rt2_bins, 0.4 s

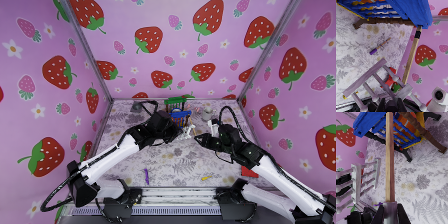R 219 -93 257, 54 64 -54, 11 -69 -71, 15. L 250 0 280, 43 -67 -60, 32 -50 80, 14. Camera -124 55 882, 64 0 -77, 0 -100 -1

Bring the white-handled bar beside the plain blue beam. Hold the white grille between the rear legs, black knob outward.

0 133 128 128 128 129 127 255 128 128 128 128 128 128 255
